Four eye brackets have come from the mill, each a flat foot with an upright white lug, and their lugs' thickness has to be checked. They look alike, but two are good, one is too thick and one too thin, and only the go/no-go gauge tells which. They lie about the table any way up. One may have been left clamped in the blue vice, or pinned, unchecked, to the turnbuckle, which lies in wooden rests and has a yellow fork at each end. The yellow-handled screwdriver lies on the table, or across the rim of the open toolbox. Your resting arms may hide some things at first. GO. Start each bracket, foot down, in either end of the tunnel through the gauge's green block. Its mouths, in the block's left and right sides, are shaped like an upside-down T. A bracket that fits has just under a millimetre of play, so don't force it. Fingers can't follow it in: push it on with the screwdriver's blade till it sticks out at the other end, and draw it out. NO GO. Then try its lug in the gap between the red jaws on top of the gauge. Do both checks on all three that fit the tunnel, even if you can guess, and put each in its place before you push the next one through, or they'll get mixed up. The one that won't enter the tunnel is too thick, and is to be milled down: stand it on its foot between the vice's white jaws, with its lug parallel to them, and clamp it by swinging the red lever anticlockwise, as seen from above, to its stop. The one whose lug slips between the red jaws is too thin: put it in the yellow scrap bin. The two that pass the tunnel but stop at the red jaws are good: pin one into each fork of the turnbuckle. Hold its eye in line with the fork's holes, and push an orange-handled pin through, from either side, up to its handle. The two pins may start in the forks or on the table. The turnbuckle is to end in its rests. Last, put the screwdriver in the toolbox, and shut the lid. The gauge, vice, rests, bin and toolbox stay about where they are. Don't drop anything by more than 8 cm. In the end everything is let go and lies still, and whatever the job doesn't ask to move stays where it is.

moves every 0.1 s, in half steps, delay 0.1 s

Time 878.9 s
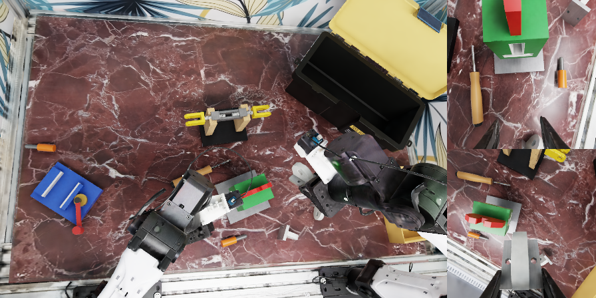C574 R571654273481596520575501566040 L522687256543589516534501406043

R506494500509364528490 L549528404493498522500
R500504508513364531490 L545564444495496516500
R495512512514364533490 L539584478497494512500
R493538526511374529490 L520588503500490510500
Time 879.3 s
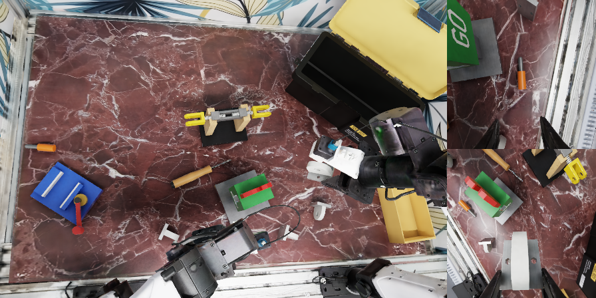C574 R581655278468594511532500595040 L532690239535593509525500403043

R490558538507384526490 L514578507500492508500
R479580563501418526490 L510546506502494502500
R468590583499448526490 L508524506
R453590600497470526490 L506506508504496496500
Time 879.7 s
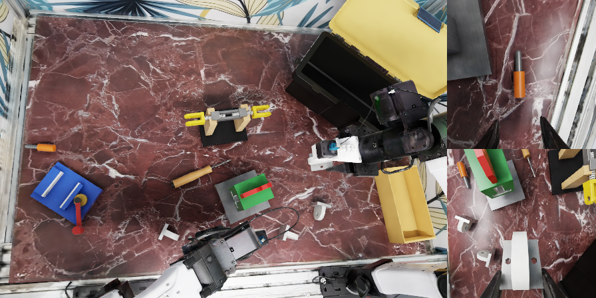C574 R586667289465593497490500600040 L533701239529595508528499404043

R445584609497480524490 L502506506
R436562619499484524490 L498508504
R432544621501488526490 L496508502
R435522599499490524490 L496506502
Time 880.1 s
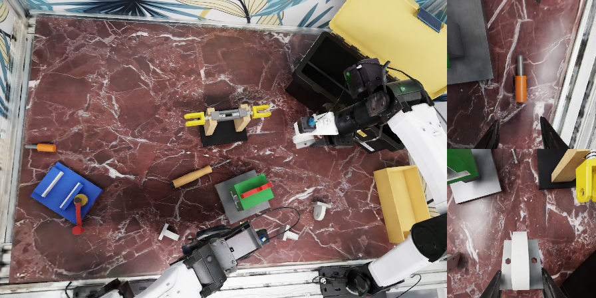C574 R584683308465593493484502599040 L534701240530595509529500404043

R440512571493490524490 L498502502
R448504542489490521490
R453502520485492521490
R456502508485492519490
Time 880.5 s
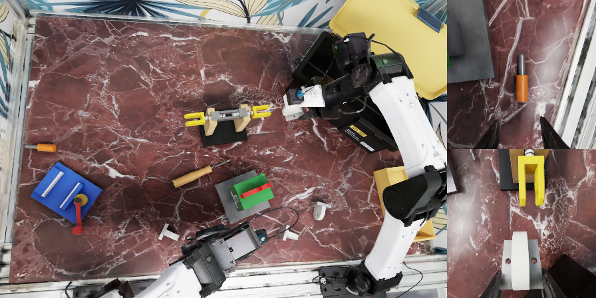C574 R580687326463593497483496598040 L533702240530595510530500405043

R456502506487492519490
R458500496487492519490
R461500482485492519490
R463500472485492519490
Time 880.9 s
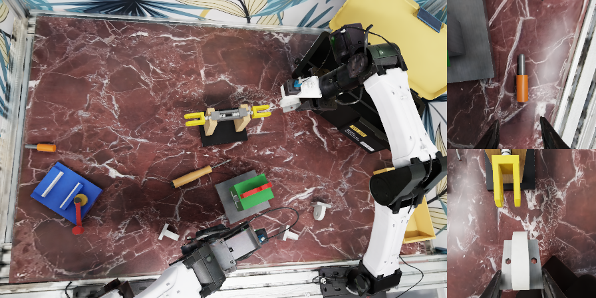C574 R579687331463593498483495598040 L533702240530595510530500405043

R463498472485492519490
R463498476487492519490
R463498476487492519490
R465498480489492519490
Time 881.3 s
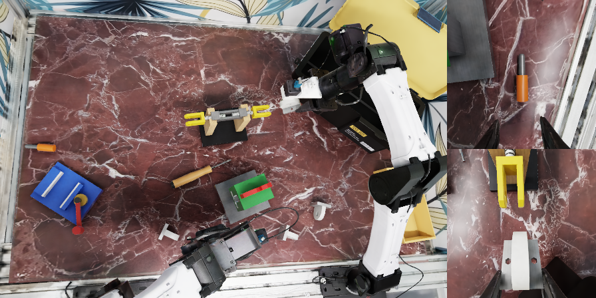C574 R579688330462592496483498598040 L533702240530595510530500405043

R469496484491494518490
R477494489495496514490
R482492493498498510490
R488494497498498506490
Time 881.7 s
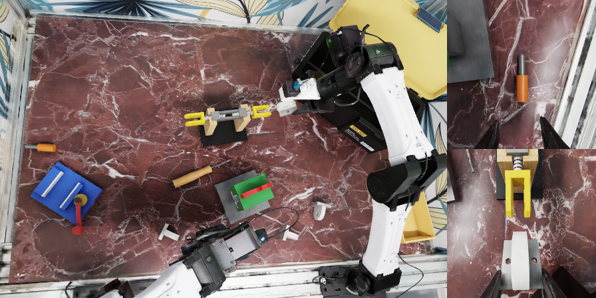C574 R576688328457590491481500598040 L533702240530595510530500405043

R492496498
R496498500
R498504496
R500504498
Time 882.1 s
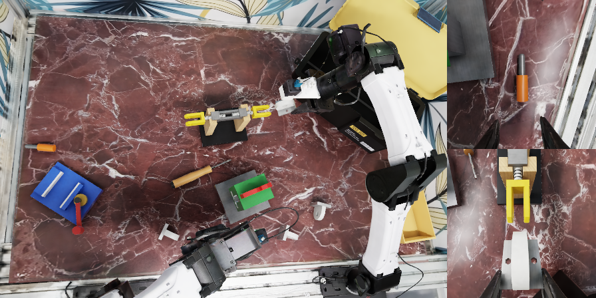C574 R575687328455589491480500598040 L533702240530595510530500405043

R500504498
R502504500
R502504500
R502504500
R502504500
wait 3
R496506498500502498490 L514512503502502498500
R490508496498504498490 L528524507504502496500
R486508495 L530536507
R484500501504504498490 L528544509
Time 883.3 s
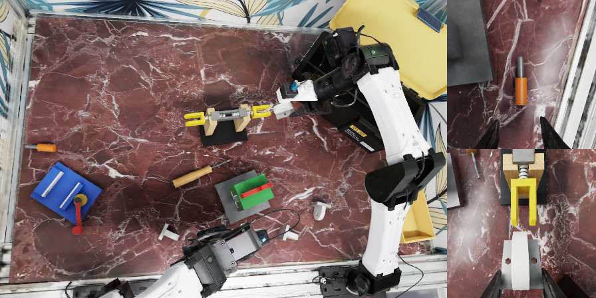C574 R574689327456589487480504598040 L535704240531595510529501404043

R490494508504506498490 L524542509
R496488510506506498490 L523538511502498498500
R496484510508504500490 L522536509
R496484510508504500490 L518534507500500500500
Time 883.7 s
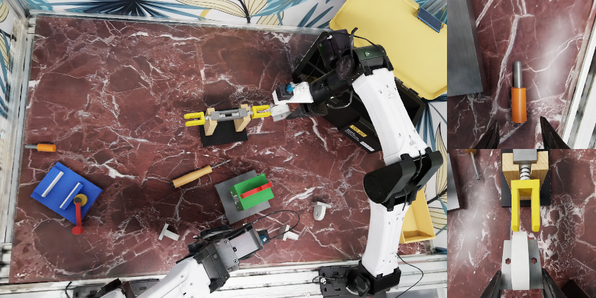C574 R573691326456589487480505598040 L537710240530595509528501404043

R496484510508504500490 L512524507
R496482508506504500490 L510514506
R496482506506502500490 L508508504
R496482504506502500490 L506508504
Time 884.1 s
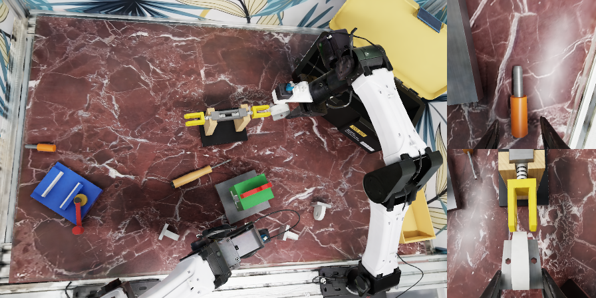C574 R573691326457589488481505598040 L538713241530595509528501404043

R496482504506500502490 L504508504
R496482504506500502490 L502508502
R500484500 L502506502
R504488500
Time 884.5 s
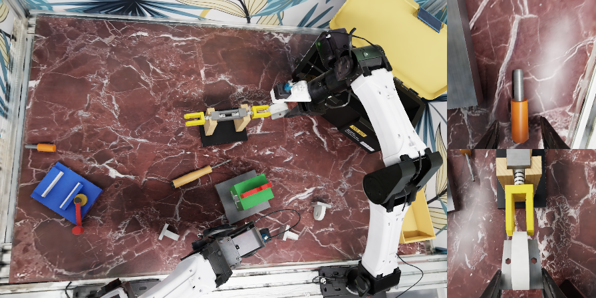C574 R572690327457589489481503598040 L539713241530595509528501404043

R506494500
R506502500
R506504500
R504504500
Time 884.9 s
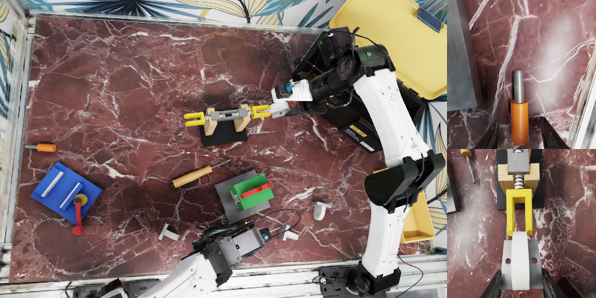C574 R572689327456589491481501598040 L539714241530595510528501404044

R502504498
R502504498
R502504498
R502504498
R500504498
R500504498
R500504498
R500504500
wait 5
L498500500500500500460
L498500500500500500460
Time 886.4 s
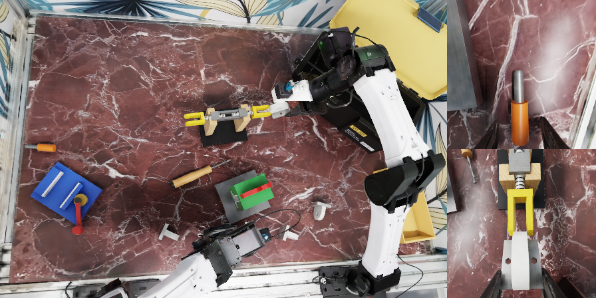C574 R572689327456589490481501598040 L539714241530595509528501404033

L498500500500500500478
L500500498500500500485
L500498498500500500485
L500500500500500500485
L500500500
hold
L490482494498500504490
L479464489496500510490
L477434489494494508490
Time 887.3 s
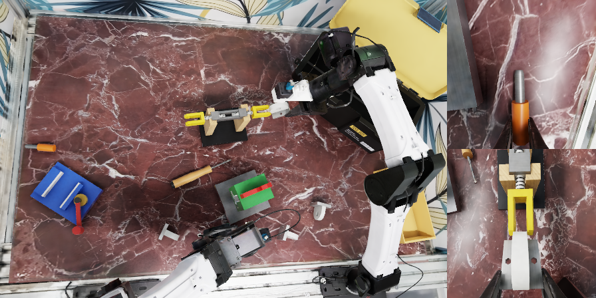C574 R572689327456589490481502598040 L538714241529595509528500404016

L482408493494490502490
L490374502491476488490
L488354503487466479490
L485344515484454467490
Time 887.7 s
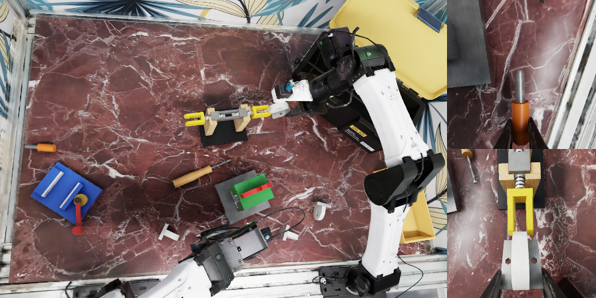C574 R572689327456589490481502598040 L536700240529595509534498406016

L485344523480450459490
L482362539476442453490
L482376549472440451490
L491392570473436447490
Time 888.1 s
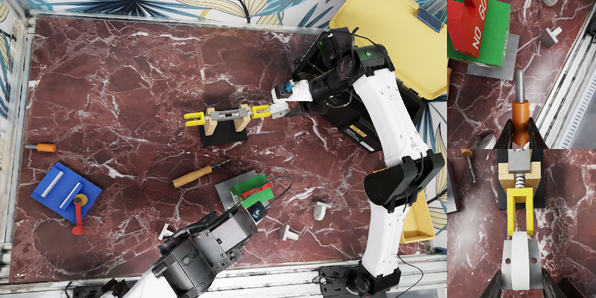C574 R572689327456589490481502598040 L532678248545588515558484420016

L502396588477434443490
L517406609483434439490
L530410628489432435490
L547422640491434431490
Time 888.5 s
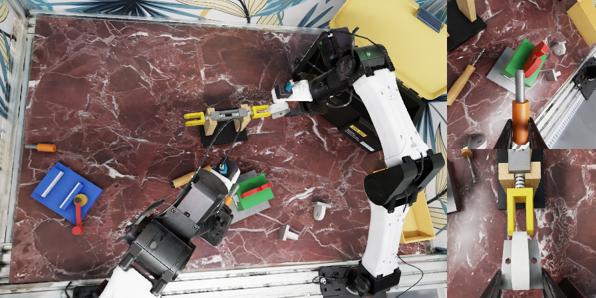C574 R572689327456589490481502598040 L528667263556579525577460450016

L557428647493436430490
L569444650497438432490
L575458650499440436490
L585488638499444442490
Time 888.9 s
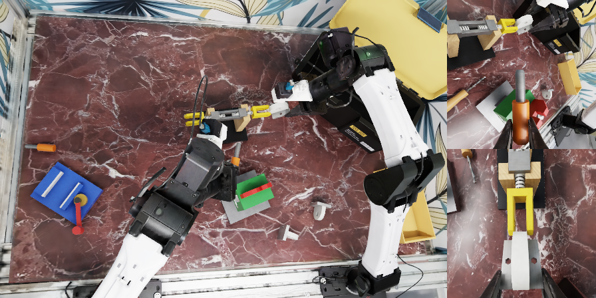C574 R572689327456589490481502598040 L534665283564566540576437482016

L590512627499446448490
L594534595498458460490
L591540572500466468490
L574532552503476476490
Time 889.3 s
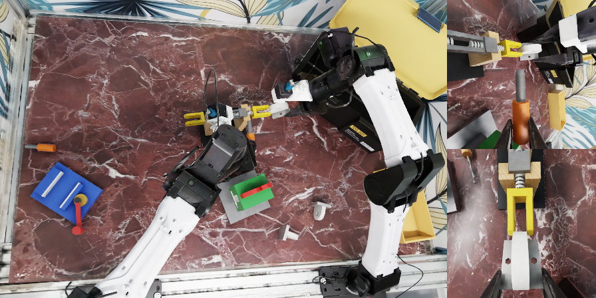C574 R572689327456589490481502598040 L547676298563560549566425505016

L558524537505482482490
L545512528507488486490
L539506524507492488490
L537502522508496490490
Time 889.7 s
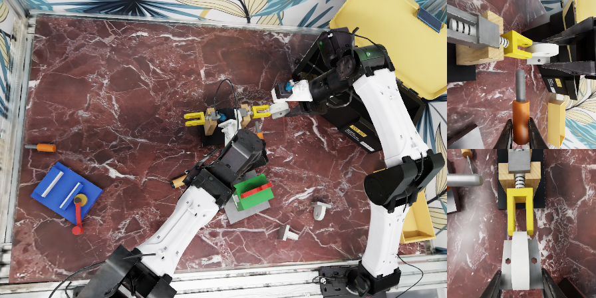C574 R572689327456589490481502598040 L555686302562559552562423513016

L539502522508498490490
L541500524510498492490
L543496524512498491490
L545490526512498491490
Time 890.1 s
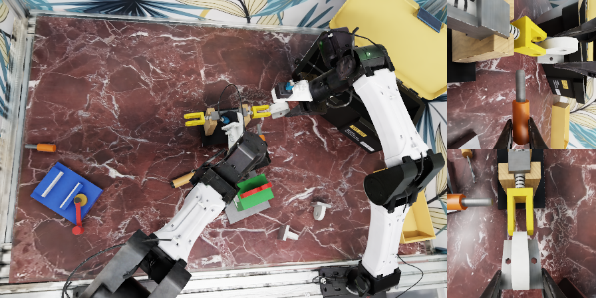C574 R572689327456589490481502598040 L558692302561560552563424515016

L547482528515500489490
L539472528515500489490
L531466524513500489490
L523462521513498489490
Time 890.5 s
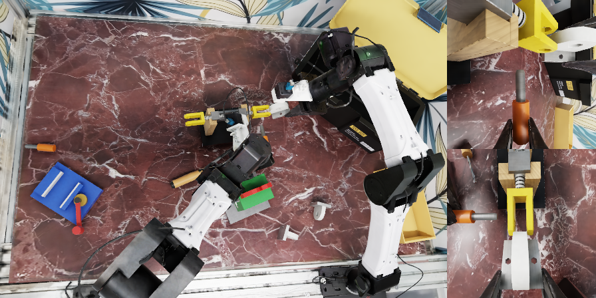C574 R572689327456589490481502598040 L561696303561560552563424515016

L523462521512498491490
L521464519512500491490
L521466517510500490490
L519470515508500492490
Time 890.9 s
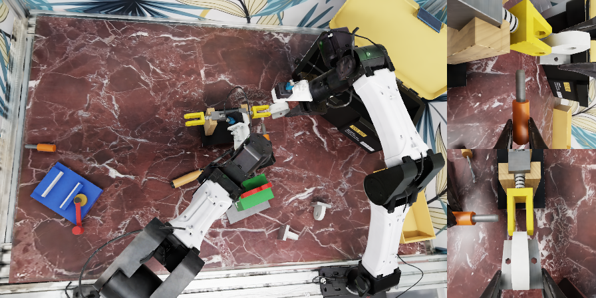C574 R572689327456589490481502598040 L562694304561558553562422514016

L512482509506500494490
L506494504
hold
L498506498
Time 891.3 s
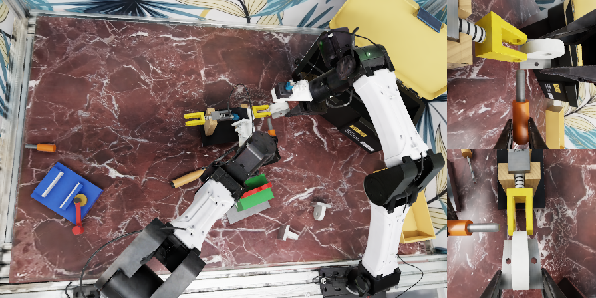C574 R572689327456589490481502598040 L564690306563554556559420511016

L498506498
L498504498
L498504498
L498504498
L498504498
L498504498
L498504498
L498504498
L498504498
L498502498
L498504498
L498502498
L498502498
hold
R496504498498500502490 L498504500
R492510498 L496504502
R492510498 L496504502498498502490
R490512498 L496502504
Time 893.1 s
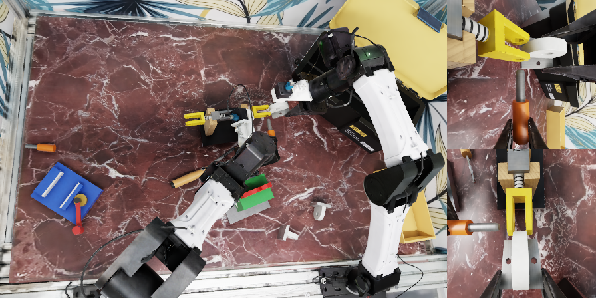C574 R572689327456589490481502598040 L564691306563554555559420511016

R488512497 L494504506
R486512495 L494504508
R482512495 L494502510
R478508495 L496502510
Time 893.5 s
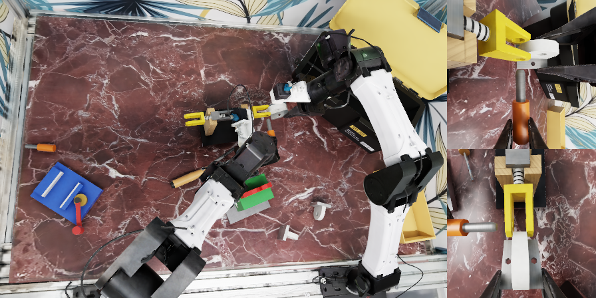C574 R572692327456589489482503598040 L564691306563554555559420511016

R478504495 L496502510
R478506495 L498500510
R480506495 L498498510
R480504495 L498498510
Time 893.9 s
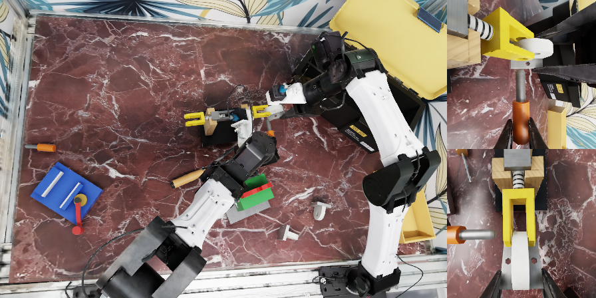C574 R570694327456589489481503598040 L564692306563555555559420512016

R480502495 L498496510
R478502495 L498496510
R480502495 L500494508
R484498495 L502492506
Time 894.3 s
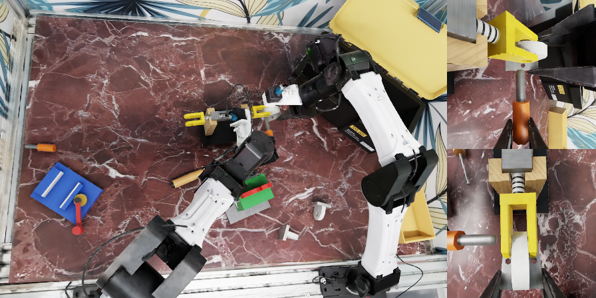C574 R568696326456589489482503598040 L563693306562556555560421512016

R488494497 L504492504
R490492498 L502496502
R490490498
R490490498
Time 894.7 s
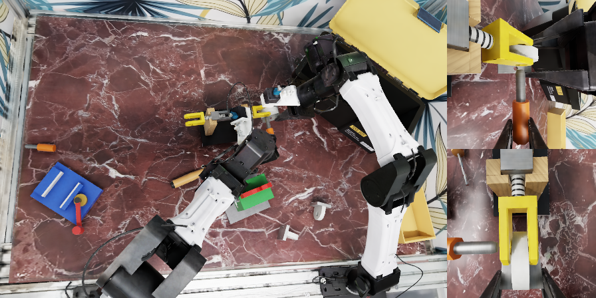C574 R567696326456589489482503598040 L563691307562555556559420512016

R492490498
R494490498
R496490498
R498490498
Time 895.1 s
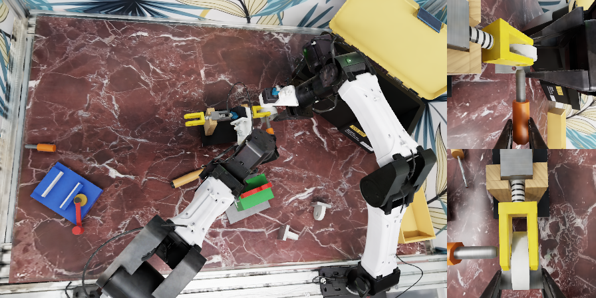C574 R566696326456589489482503598040 L563692307562555556559421512016

R500490498
R500490500
R500492500
R500494500
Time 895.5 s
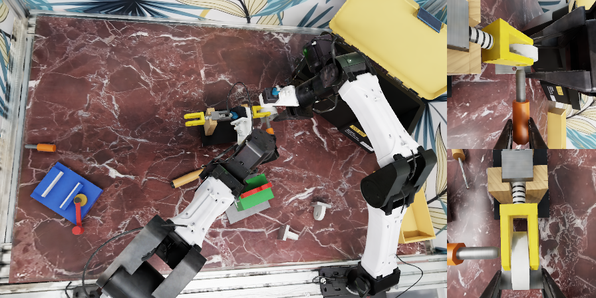C574 R566696326456589489482503598040 L563692307562555556560421512016

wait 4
R498498500
R494498500
R494498500
R496498500
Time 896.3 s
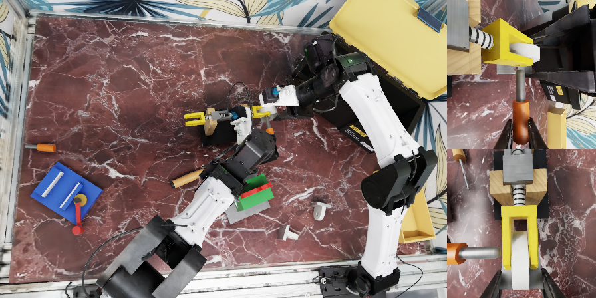C574 R566695326455589489482503598040 L563692307562555556560421512016

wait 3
R498498500 L500500502
R496496500 L500500504
L498500506
L500498508
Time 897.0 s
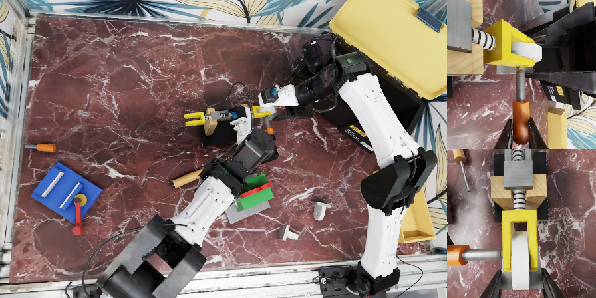C574 R565695326455589490481502598040 L563692307562555556560421512016

L502494506
R502504500 L504494504
R502504500 L506492502
R502504502 L506492502
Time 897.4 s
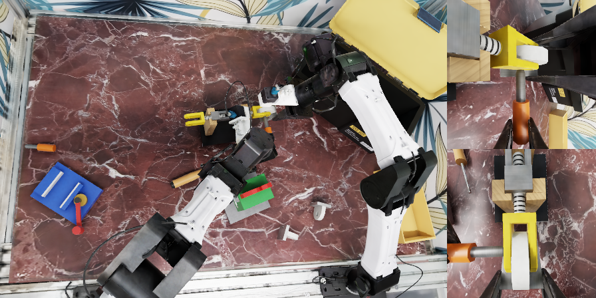C574 R565694326455589490482502598040 L562693308561556556560421513016

R502506500 L506492502
R502506500 L504492502
R502508500 L502496500
R502508500
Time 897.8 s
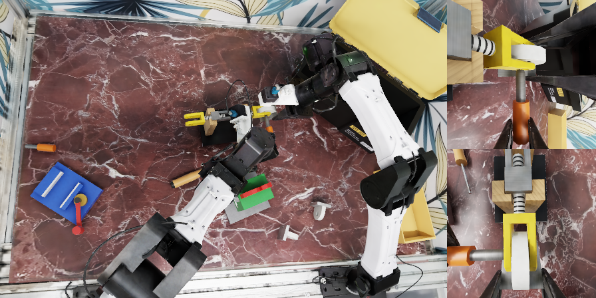C574 R565694326455589490482502598040 L563692308562555556560421512016

R502508500
R502508500
R502508500
R502508500
R502506500
R502506500
R502506500
R502506500
R502506500
R500506500
R500506500
R500506500
R502506500
R500506500
R500506500
R500504500
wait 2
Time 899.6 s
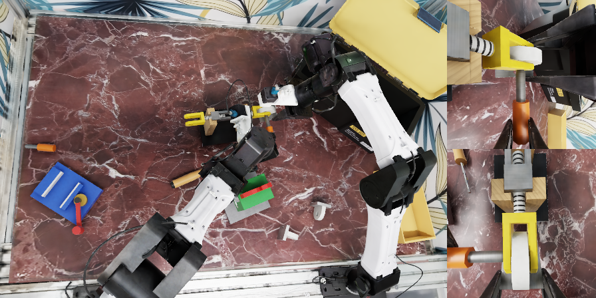C574 R565694326455589489482503598040 L563692308562555556560421512016

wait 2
L498500506500500500507
L497500512
L497500514
L499500518
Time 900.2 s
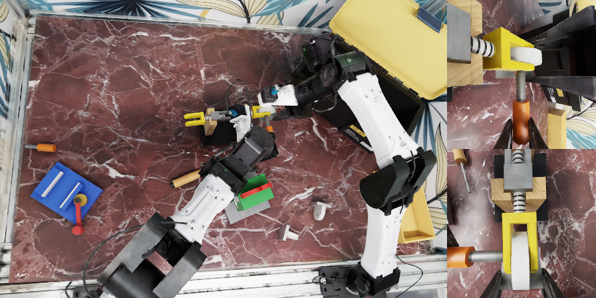C574 R565695326455589489482503598040 L563692309562555555560421512016

L499500522
L499500522
L499502520
L499502520
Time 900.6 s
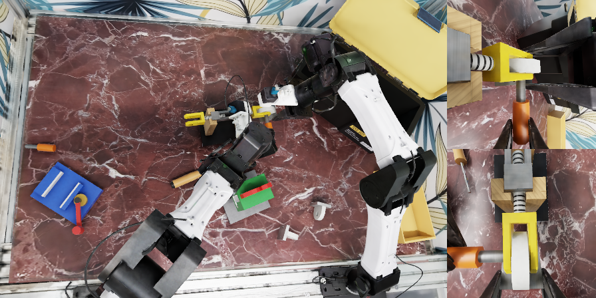C574 R565695326455589489482503598040 L562691311562554556559420512016

L499504518
L499504518
L499504520
L499504518
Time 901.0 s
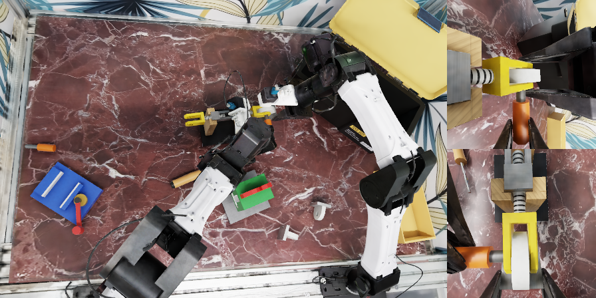C574 R565695326455589489482503598040 L562691313562554556559420512016

L499504518
L499504518
L499504516
L499504512
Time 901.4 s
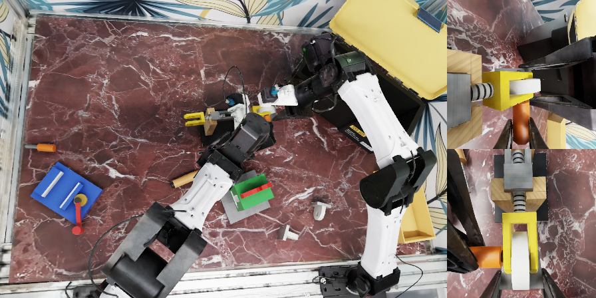C574 R565695326455589489482503598040 L561691316562554556559420512016

L502504506
L502504506
L502504506
L502504506
